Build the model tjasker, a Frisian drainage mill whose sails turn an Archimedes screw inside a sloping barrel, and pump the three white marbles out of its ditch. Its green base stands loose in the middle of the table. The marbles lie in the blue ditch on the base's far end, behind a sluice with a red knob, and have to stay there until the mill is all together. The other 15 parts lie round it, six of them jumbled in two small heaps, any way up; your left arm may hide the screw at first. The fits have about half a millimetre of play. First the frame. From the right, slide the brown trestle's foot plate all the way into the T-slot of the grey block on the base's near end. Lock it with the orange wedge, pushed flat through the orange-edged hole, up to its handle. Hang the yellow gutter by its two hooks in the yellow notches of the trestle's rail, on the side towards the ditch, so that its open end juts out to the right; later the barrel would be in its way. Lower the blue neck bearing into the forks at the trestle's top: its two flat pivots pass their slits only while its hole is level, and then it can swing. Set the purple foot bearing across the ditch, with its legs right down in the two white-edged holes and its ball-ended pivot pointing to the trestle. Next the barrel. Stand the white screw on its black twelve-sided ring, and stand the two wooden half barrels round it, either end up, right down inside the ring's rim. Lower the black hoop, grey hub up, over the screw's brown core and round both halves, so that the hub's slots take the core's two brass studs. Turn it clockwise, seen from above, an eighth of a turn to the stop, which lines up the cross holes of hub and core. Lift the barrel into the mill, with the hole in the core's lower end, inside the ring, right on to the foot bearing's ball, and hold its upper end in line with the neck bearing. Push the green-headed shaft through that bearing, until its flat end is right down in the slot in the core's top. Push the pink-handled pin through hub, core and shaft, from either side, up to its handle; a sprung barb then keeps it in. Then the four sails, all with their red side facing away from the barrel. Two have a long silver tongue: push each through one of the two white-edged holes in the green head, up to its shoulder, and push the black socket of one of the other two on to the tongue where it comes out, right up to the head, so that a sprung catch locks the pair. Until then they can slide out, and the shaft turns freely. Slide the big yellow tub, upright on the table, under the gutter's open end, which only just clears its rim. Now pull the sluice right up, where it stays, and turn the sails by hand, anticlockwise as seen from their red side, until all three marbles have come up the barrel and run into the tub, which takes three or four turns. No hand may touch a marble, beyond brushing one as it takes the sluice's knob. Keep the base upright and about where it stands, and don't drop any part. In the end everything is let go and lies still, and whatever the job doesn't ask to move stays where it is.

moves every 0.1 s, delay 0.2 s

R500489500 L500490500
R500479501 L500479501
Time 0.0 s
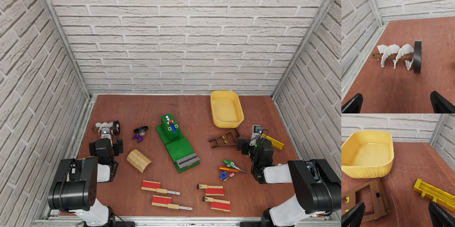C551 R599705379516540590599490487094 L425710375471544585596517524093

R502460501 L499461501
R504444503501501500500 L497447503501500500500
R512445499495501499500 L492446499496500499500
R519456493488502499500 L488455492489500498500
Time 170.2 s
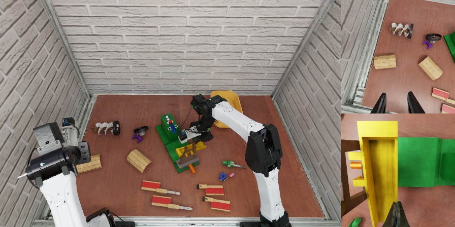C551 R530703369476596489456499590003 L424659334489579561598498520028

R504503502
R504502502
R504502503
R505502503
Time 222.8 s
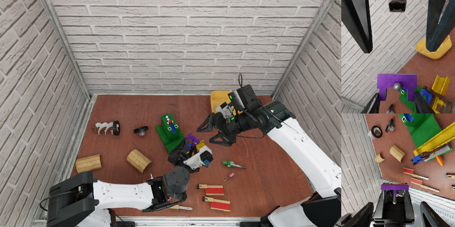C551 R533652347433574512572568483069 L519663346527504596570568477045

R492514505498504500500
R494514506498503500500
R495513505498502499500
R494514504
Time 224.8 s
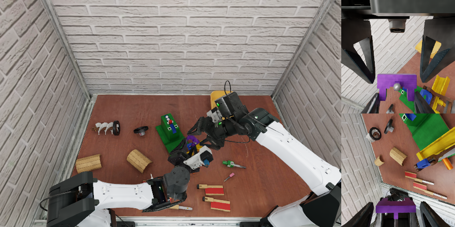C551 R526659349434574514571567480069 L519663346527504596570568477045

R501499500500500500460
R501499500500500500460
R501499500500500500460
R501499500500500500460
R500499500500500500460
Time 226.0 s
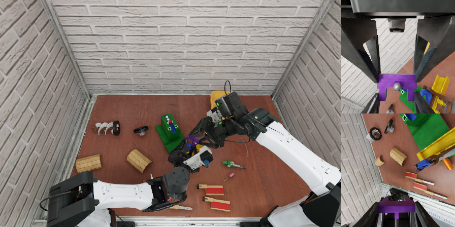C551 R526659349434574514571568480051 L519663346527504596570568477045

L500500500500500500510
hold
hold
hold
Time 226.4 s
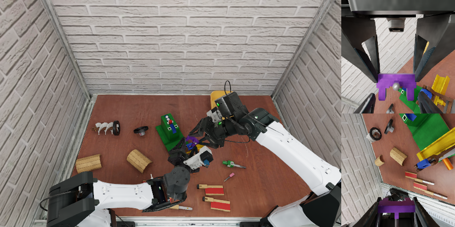C551 R526659349434574514571568480051 L519664346527504596570568477058

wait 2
L499499491
L498499485
L497499485
L494496486
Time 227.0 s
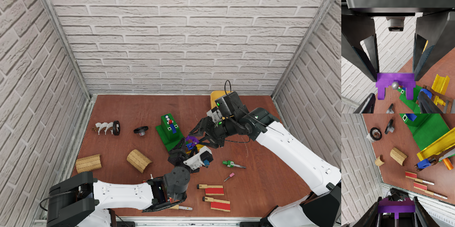C551 R526659349434574515571568480051 L519664345527505596569568477058

L492494488
L492494488
L492495489
L492496490
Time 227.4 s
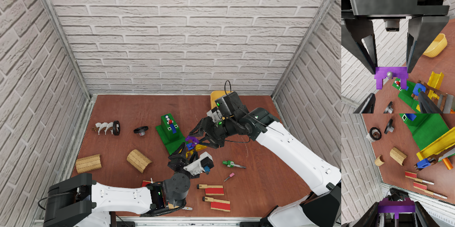C551 R526659349434574514571567480051 L519664340528505596569569476058

L492497490
L493497490
L494497492
L494497495
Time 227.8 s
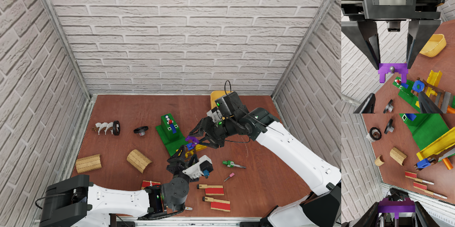C551 R526659349434574514571567480051 L518664337528504596569568477058

L494497498
L495498498
L496498498
L496498498
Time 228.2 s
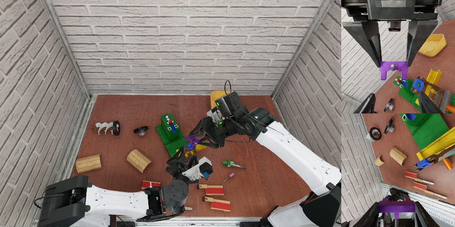C551 R526659349434574514571567480051 L518664336528504596569568477058

L497498499
L498498499
hold
hold
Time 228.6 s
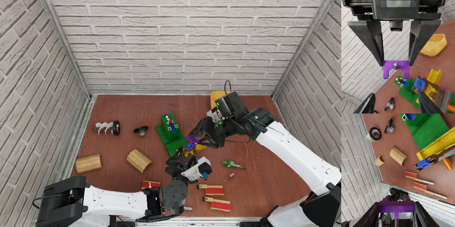C551 R526659349434574514571567480051 L517663336527504596570568478058

hold
hold
hold
R497503508504498497490 L493498498498500501500
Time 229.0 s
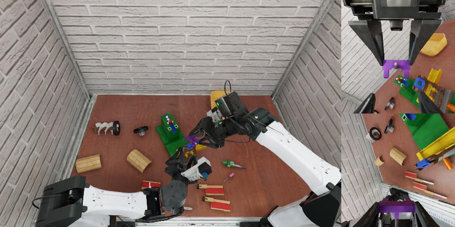C551 R526659349434574514571567480051 L516663336527504596570568478059

R493506517507496494490 L485497496496499501500
R489511528511494490490 L472495493494497502500
R486516534515492487490 L464496491493495503500
R491514524512492489490 L472501493495496505500
R491514522513491488490 L470503494495495506500
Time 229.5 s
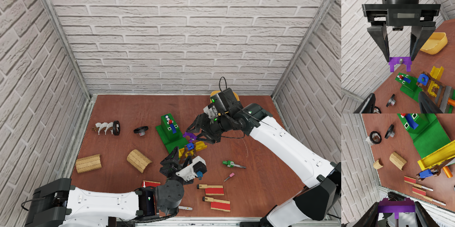C551 R523660355437576517575565485051 L511660334526507596571566476059

R491513523514491487490 L466504495495494507500
R491511522513492488490 L467501495496495506500
R491516521512491487490 L462497500496493504500
R492518522512491487490 L460498504495492505500
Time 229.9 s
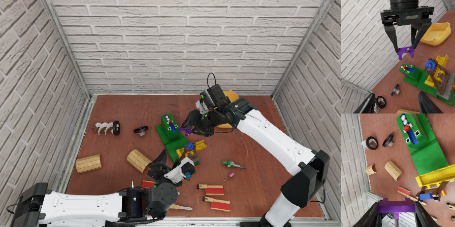C551 R519664364444580522582558497051 L501660331522513597570567475059

R491517522512491487490 L458498507495491505500
R491518523512491486490 L457500516492489505500
R490519523512490485490 L460503523489488505500
R491518522512490486490 L467505524487490505500
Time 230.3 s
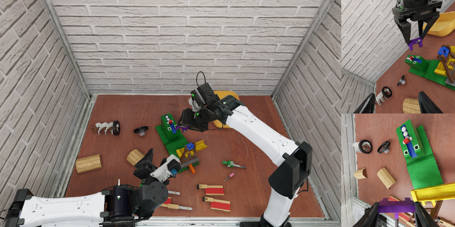C551 R516670371452584526587548509051 L488659332515517597570568477059

R492521522511490484490 L470507522485492503500
R492523522512490483490 L471509522483493501500
R493520519510491485490 L476507518485494500500
R494524518510490484490 L476506516485494497500
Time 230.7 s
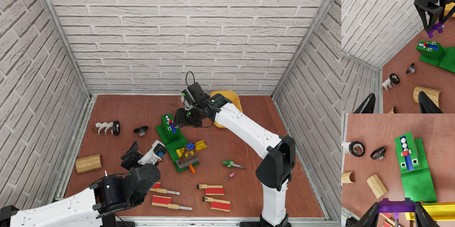C551 R512675379460586532591535521051 L475660340499528596572567481059

R493525520510489483490 L474508514484494496500
R494521517509491485490 L478507512486495496500
R493527517509490483490 L475506508486494494500
R493531517510489482490 L474506506485494492500
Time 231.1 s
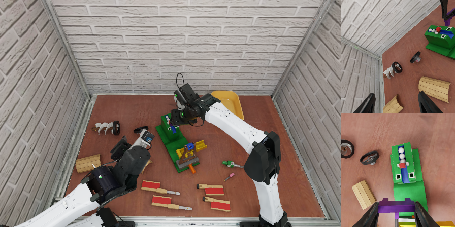C551 R509682386468587537593521531051 L463661345488541590576563482059

R494525515508491485490 L478503505488495492500
R497526511506493487490 L476502502488494490500
R499524508505495490490 L475504499487494488500
R500516505505496493490 L480502500490495490500
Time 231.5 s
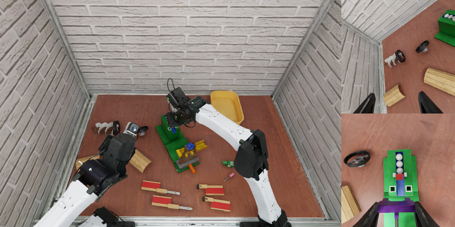C551 R506690391477589540591506540051 L453663347481553583582555483059

R499514502503497495490 L481501497490494489500
R500517499501498496490 L481501494490494486500
R500515497500498496490 L471498491490490483500
R501515496500498496490 L471497488491489481500
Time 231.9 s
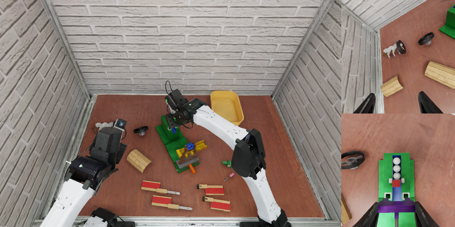C551 R506693394479588544591500542051 L444664346479563575588545487059

R501511496500498496490 L478496485492491480500
R501511495499499496490 L484496485493492480500
R501509495499499496490 L494497490495496485500
R501509495499499496490 L497497491497497485500
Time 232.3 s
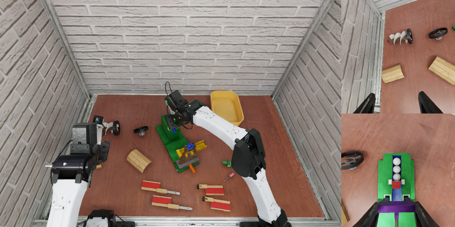C551 R506694394479587544590500543051 L431662342476572565596529503059

R501509495499499497490 L498496491499497486500
R502509496499499497490 L493493491500495486500
R503507498 L497492495500497489500
L500492497501499491500
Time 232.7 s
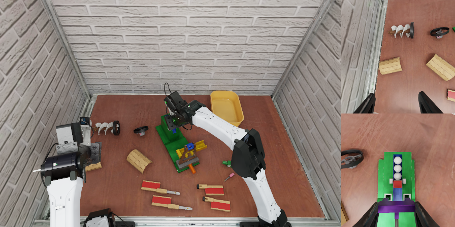C551 R506696393481588544590498544051 L427662337480577561598516511059

L501493498501500492500
L499493497501498492500
L499492498502498492500
L500492499502499494500
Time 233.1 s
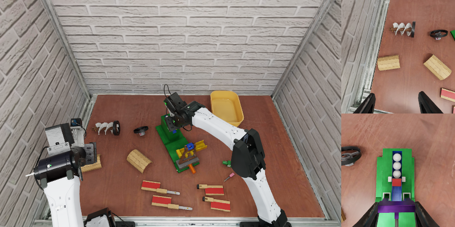C551 R506697393482588543590497544051 L425661335483578560598508517059

L500493500502500494500
L500492500502500494500
L500492501502500495500
L501493503501501497500
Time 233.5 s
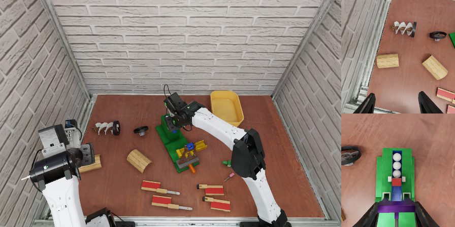C551 R506697393482588543590497544051 L424660333485579560598502521059

L503495504501502498500
L502495504501503499500
L501495504
L501495504
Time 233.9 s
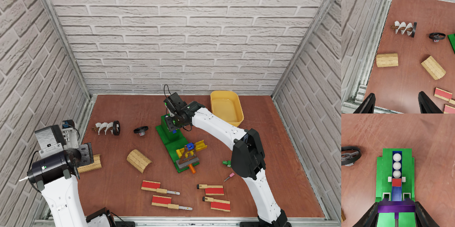C551 R506697393482588543590497544051 L424660332486579560597500522059

L501495504
L500497502
hold
hold
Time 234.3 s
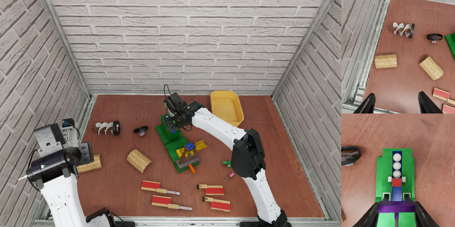C551 R506697393482588543590497544051 L424659333488579561598499521059

hold
hold
R499499502500501499490
R497500503499501497490
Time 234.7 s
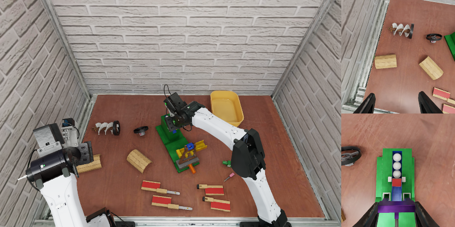C551 R506697393482588543590497544051 L424659333489578561598499520059

R498499504500501497490
hold
R502499497
R501498497
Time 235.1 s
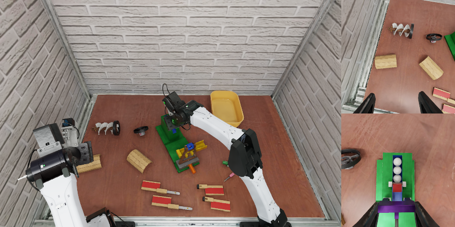C551 R505697395482588544590496544051 L424659333488578561598499520059

R500497497
R499498498
R499498498
R498500498
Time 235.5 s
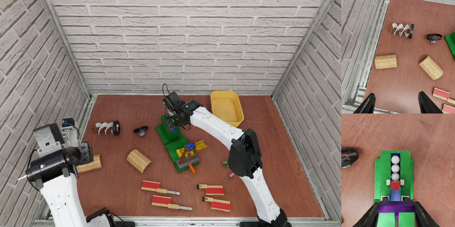C551 R506697394484589544590495543051 L424659333488578561598499520059

hold
hold
hold
hold
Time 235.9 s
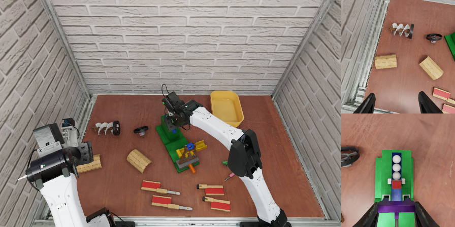C551 R506697394484589543590494544051 L424659333488578561598499520059

hold
R502501503500501501490
R503502504500502501490
R503505504
R503508503
R504510503
R504513503499502500490
R504510503
R504511501
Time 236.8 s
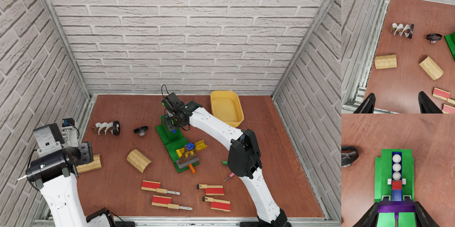C551 R506698394485589543590494543051 L424659333488578561598499520059

R505514501
R505514501
R505513500498501499490
R506512499497501499490
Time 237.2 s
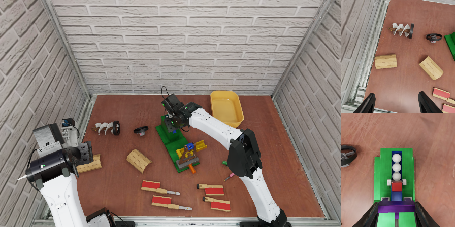C551 R506700394485589544590494543051 L424659333488578561598499520059

R507512498496501498490
R507515497496501498490
R508517496495501497490
R509517495494500497490
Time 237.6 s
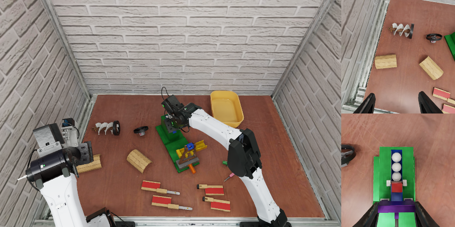C551 R506701394485589543590494543051 L424659333488578561598499520059

R510520494494500496490
R510522492493500496490
R510525491492500495490
R512527490491500495490
R513530489490500494490
R513532488490500493490
R514534486489500493490
R515537485488500492490
R516539484488500492490
R517541483487500491490
R518544482486500491490
R500500500500500500490
R500500500
R502502499
R502503499
R502503499499500499514
R502502499499500499512
R502502499499500499511
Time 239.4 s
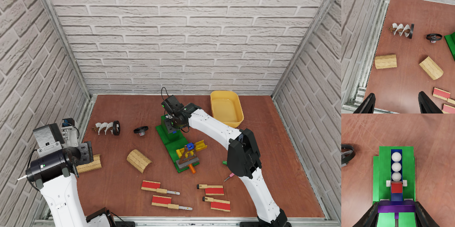C551 R506701394485589543590494543052 L424659333488578561598499520059

R502502499
R501502500
R501502500
hold
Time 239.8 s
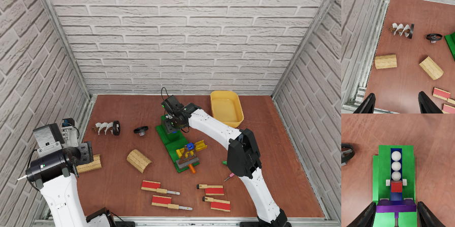C551 R506702394486589543590494543061 L424659333488578561598499520059

hold
hold
hold
hold
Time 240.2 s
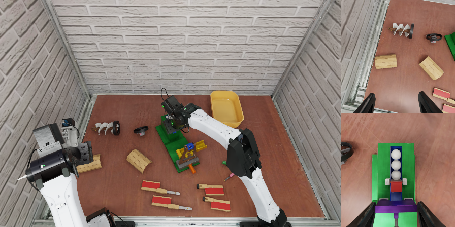C551 R506702394486590542590494543061 L424659333488578561598499520059

R499495497 L499502508500496497535
R499490493 L497504515499493494535
R500481489 L494508527499487490517
R501472487500499502500 L491510537500482488500
R504457489500499506500 L490512542501478487500
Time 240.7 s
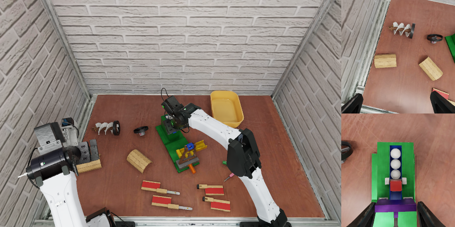C551 R506703393487590542590493543061 L424660335489580559597496524093

R507442492501499511500 L490511543502476487500
R508429496502498517475 L491509541503476489500
R507423498502497520475 L493507538505477490500
R508431499501497519485 L494505533505480492500
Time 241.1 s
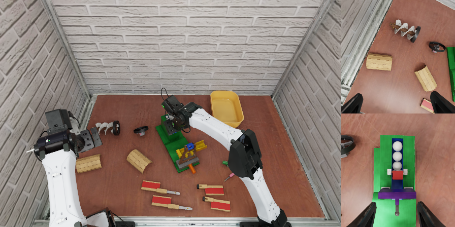C551 R507698390486591539590495544057 L422666347491585552590485541093

R507437497500495519500 L495508532504481492500
R506442492500493518500 L497510532504481493500
R506442490500492518500 L499511532503482493500
R507436489502492519500 L500512532503482493500
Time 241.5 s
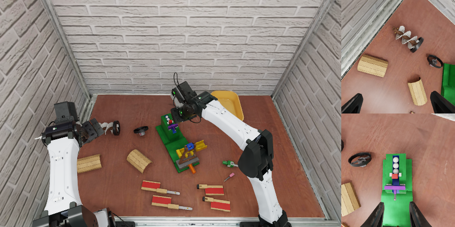C551 R511681392472587540590509544039 L421670356488585551579477557093

R507432488503492519500 L499513532503481493500
R507433486504491518500 L500514531504482494500
R508433484504491518500 L502516530504481494500
R509435482504490518500 L503517531504481494500
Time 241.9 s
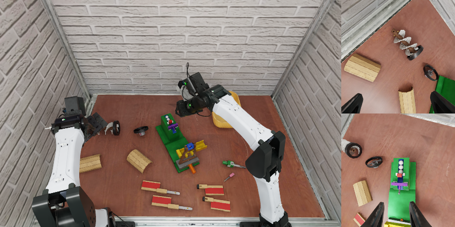C551 R514669392458582538586522547039 L422675365487586549567471568093

R510437481504490517500 L503517530503481494500
R510436479506490517500 L503519530504481494500
R510436477506490517500 L504519529504481494500
R510437475506489516500 L505519528504481494500
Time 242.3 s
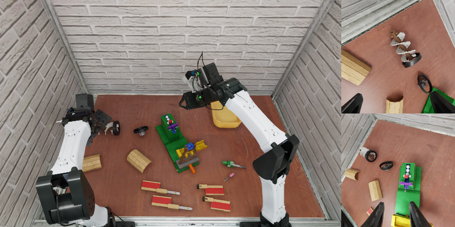C551 R517655390446575538580533551039 L424681373485587547553467578093

R511439474507489516500 L508524529504480494500
R511442473507489515500 L510527531505478494500
R509452475506491512500 L508522525504481495500
R506462478505492510500 L508523524505481495500
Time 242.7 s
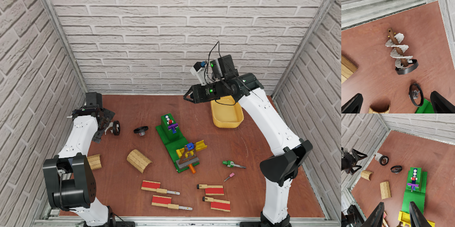C551 R521642387434566537572540556039 L427688381483587546537462585093

R503470481505493508500 L507521523505481496500
R503474483504494507500 L509522522505482496500
R503476485504495506500 L507517516503486498500
R503479487504495505500 L505515512503488498500
